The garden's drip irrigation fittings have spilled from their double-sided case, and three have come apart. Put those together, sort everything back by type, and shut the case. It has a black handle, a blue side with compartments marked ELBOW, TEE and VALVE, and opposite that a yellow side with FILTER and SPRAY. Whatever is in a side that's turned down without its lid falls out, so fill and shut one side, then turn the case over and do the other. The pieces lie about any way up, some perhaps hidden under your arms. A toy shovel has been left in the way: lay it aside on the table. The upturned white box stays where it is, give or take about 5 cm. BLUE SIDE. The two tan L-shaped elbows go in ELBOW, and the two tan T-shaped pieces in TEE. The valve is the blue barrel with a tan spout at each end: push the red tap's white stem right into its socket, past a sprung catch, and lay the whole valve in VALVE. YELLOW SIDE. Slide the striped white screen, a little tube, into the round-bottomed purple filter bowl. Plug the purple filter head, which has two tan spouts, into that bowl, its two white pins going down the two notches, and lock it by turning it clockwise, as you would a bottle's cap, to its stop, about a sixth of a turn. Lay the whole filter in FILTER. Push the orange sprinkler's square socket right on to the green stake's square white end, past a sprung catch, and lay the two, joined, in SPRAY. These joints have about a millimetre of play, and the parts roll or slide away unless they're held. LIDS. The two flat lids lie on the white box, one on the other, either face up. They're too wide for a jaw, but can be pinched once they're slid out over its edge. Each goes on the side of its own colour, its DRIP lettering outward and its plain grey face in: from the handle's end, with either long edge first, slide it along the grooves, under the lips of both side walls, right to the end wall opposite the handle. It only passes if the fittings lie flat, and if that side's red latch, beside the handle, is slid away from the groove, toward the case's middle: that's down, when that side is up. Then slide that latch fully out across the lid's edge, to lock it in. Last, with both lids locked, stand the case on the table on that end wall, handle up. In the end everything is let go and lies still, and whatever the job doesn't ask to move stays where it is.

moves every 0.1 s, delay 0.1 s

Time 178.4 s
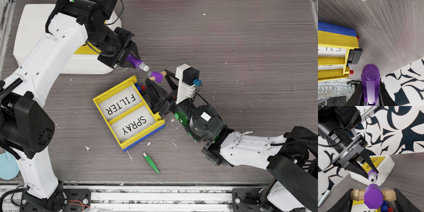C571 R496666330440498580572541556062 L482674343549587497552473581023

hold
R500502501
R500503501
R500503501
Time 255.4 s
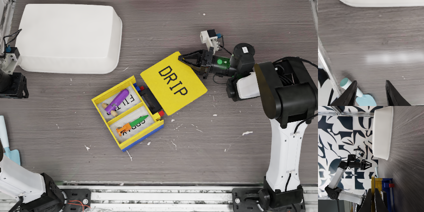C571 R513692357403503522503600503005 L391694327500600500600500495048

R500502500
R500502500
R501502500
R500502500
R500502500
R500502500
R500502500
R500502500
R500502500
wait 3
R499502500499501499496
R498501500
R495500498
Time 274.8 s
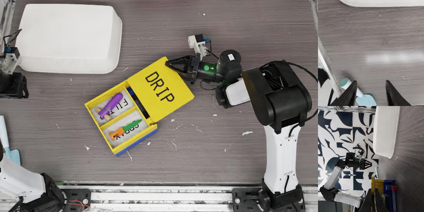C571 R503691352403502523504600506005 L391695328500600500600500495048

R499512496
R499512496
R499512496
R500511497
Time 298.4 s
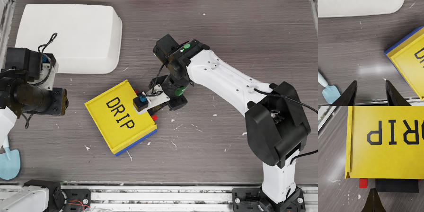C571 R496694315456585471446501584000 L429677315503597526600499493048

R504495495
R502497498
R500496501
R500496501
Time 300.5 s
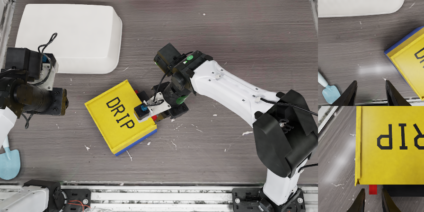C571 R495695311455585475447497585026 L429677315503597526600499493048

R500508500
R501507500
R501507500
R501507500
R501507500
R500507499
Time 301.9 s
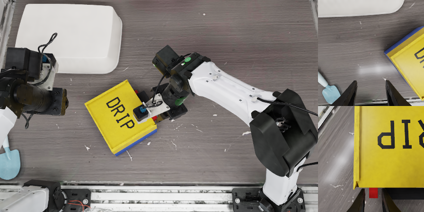C571 R495697311456586475447498585026 L429677315503597526600499493048

R500500500500500500474
R500500500500500500489
R500500500500500500490
R500500500500500500490
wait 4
R501497499
R502494498499499499490
R502492498
R501490499
R501488499499500500490
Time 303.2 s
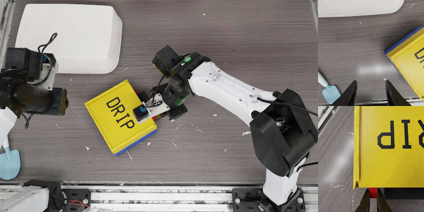C571 R495697311456586475447498585012 L429677315503597526600499493048

R501488499
R500489500
R500489500500500501490
R500489500
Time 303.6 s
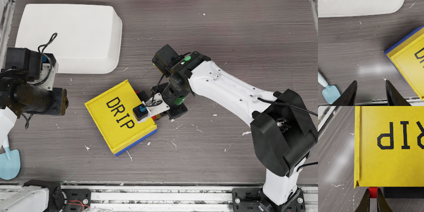C571 R495696311456586474447498585012 L429677315503597526600499493048

R500490500
R500490500
R500490500
R500490500
R500491500
R500492500
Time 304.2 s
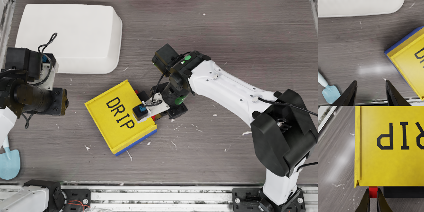C571 R495696311457586474447499585012 L429677315503597526600499493048

R499493499
R499494499
R499494499
R499494500
R499494500
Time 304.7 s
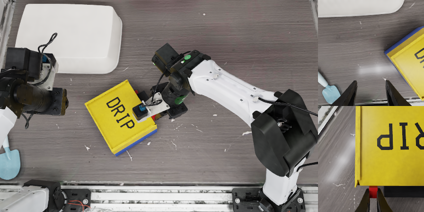C571 R495695311457586474447499585012 L429677315503597526600499493048

R499494500
R499495500
R498496500
R498496500
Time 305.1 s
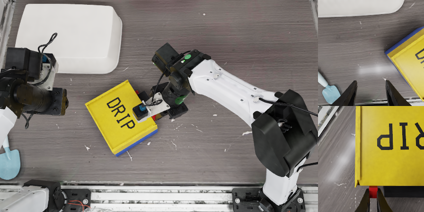C571 R496695311457587474447500585012 L429677315503597526600499493048

R497497501
R497497502
R496497502
R496498502
R497498500501499501540
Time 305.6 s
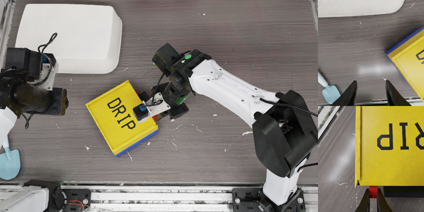C571 R496695310458587473447500585012 L429677315503597526600499493048

R499498499500499501540
R504493497498498500540
R512495495496497497540
R513485499492495503538
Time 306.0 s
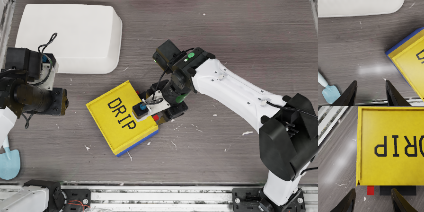C571 R494689310453585474446495584065 L429677315503597526600499493048

R513474504489493510519
R508488530484496525500
R503510549479497536500
R498550548476499529500
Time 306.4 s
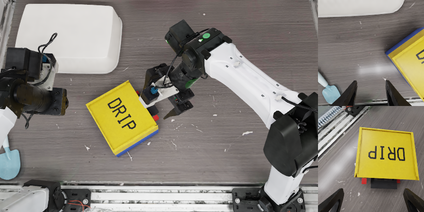C571 R496676317438572469444486582092 L429677315503597526600499493048

R494575538475500520500
R493569511480500507500
R490552495487499500500
R495534492493499496500
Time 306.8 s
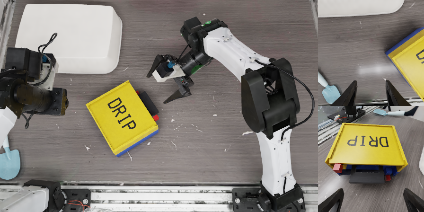C571 R496691331424550459448491585092 L429677315503597526600499493048

R498529491493499495500
R501530491492500494500
R503530492492500493500
R504530492492500493500
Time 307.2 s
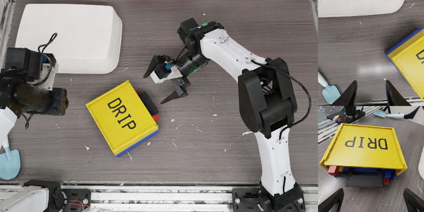C571 R493692331423549459447488584092 L429677315503597526600499493048

R504530491491500493500
R504529492491500493500
R504525492493500494500
R504515495496500495500
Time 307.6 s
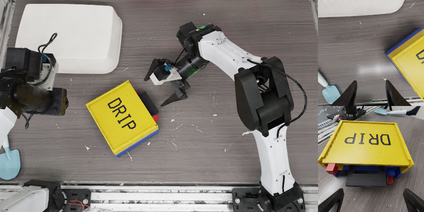C571 R494697330424549456447494585092 L429677315503597526600499493048

R503505498
hold
hold
hold
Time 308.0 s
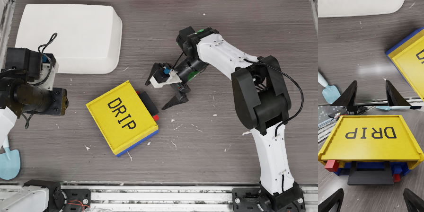C571 R494700328426550455447498585092 L429677315503597526600499493048

R500498501
R500497501
R500497501
R499497501
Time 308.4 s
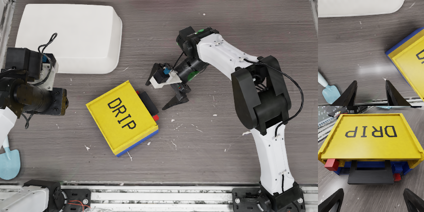C571 R495700329426551455447498585092 L429677315503597526600499493048

R499498501
hold
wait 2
R497500499501501502500
R494501498501502503500
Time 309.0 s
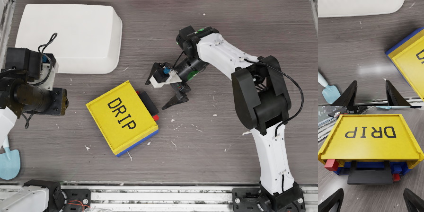C571 R494699329426551455447498585092 L429677315503597526600499493048

R488505495501502503500
R482507492501502504500
R480504491502501504500
R481501491502500504500
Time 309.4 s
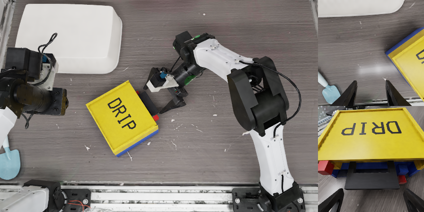C571 R492704326427551455448501585092 L429677315503597526600499493048

R486496493502500505500
R491493494502500504500
R495492497502500504500
R496489499502500505500
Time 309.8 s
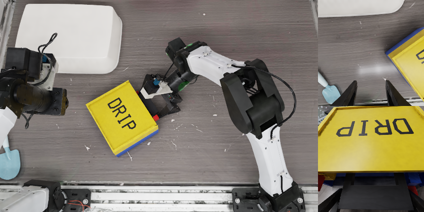C571 R489707323428551453447502585092 L429677315503597526600499493048

R497488501503500505500
R497488501503501505500
R497488501503501505500
R497488501502500505500
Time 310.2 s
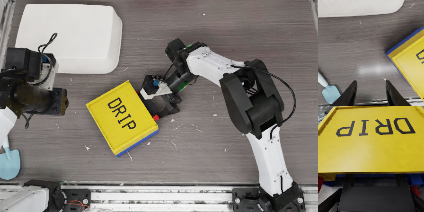C571 R488707322428551454447502585092 L429677315503597526600499493048

R497487502502500505500
R497491502501500504500
R498495502
R499497501
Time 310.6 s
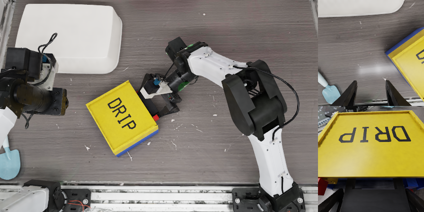C571 R488705322426549454447499585092 L429677315503597526600499493048

hold
hold
hold
R501500500501500500460
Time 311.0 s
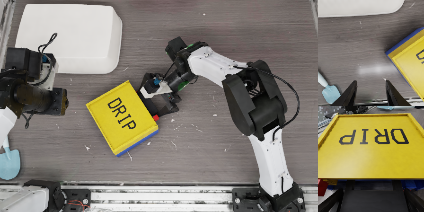C571 R487704323425549455447499585092 L429677315503597526600499493048

R501500500501500500460
R501501500500500499460
R501501500500500499460
R501501500500500499460
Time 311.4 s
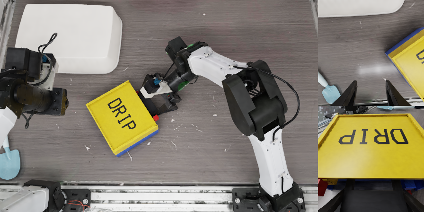C571 R487704323425549455447499585080 L429677315503597526600499493048

R502502500500500498490
R503504500500501496490
R504501499501502490490
R505499497502502483490
R506489495505503475490
R507483493507503468490
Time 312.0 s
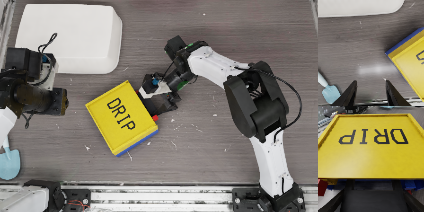C571 R487702322427553456448499585080 L429677315503597526600499493048

R506474490509503464490
R507468487509503463490
R508463486509502466490
R511458485509501470490
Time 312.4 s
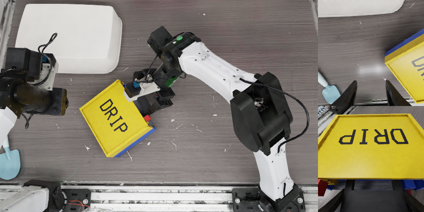C571 R484692320444575465446499584080 L429677315503597526600499493048

R528455486511497474490
R542452487514493478490
R553451490518490479490
R558449494521487480490
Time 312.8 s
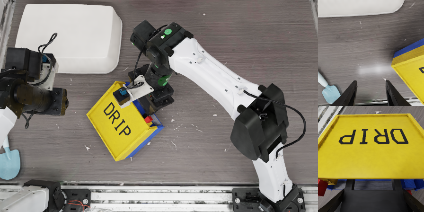C571 R489682318467591475442502582080 L429677315503597526600499493048

R554451501524486481490
R550455507526485483490
R546462512527486482490
R543467515527486481490
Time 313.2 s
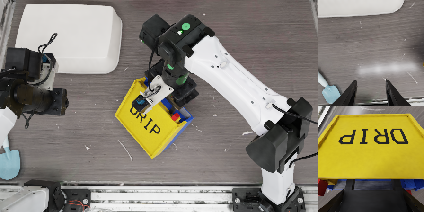C571 R506670318489599493433497574080 L429677315503597526600499493048

R539473519528486479490
R536478523529486478490
R532483529530487478490
R526485536532487479490
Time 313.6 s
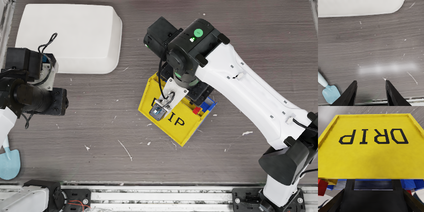C571 R516664321507599516422496563080 L429677315503597526600499493048

R515493537530489482490
R508499537529490485490
R501506528521494491490
R498509519515497496490
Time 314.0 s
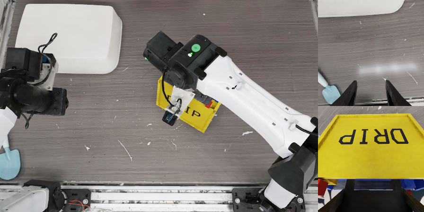C571 R522668326521592534415500552080 L429677315503597526600499493048

R498505515512499499490
R500503513511500499490
R501500512510500498490
R501502512509500497490
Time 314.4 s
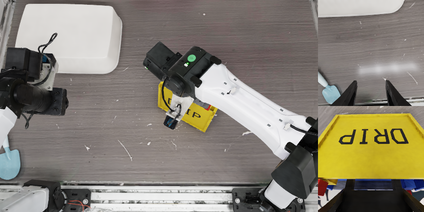C571 R522674326521591536414500551080 L429677315503597526600499493048

R502503512508500496490
R504504511507500495490
R503504512507501495490
R502504512506501496490
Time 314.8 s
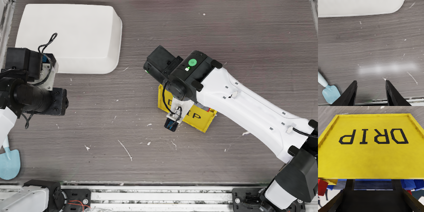C571 R522674325521590538413499549080 L429677315503597526600499493048

R502504512506501496490
R502504513506501496490
R502504512506501496490
R502504513506501496490
R502504512506501496490
R503503512505501496490
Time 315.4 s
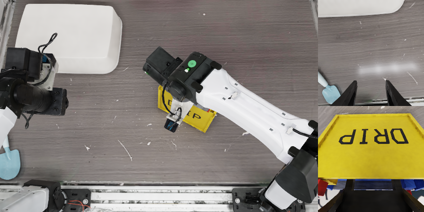C571 R522674325521590538413499549080 L429677315503597526600499493048

R503503512505501496490
R503503512505501496490
R502503507502501498514
R501502501499500499511
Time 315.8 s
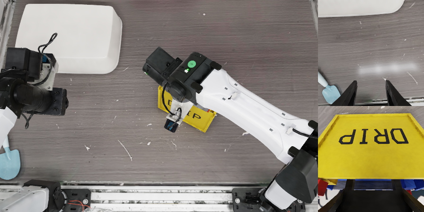C571 R522674325521590539413499549080 L429677315503597526600499493048

R503501498498501499510
R506501493496501497500
R509491486495502495500
R511481479494503494500
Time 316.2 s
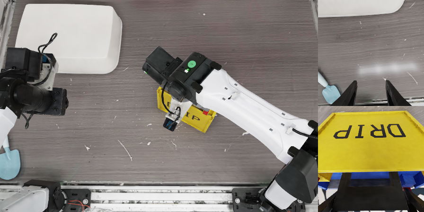C571 R521674326520590540413498549091 L429677315503597526600499493048

R506466475495502495500
R500456473496502496500
R493461478498500498500
R490471485499499499500
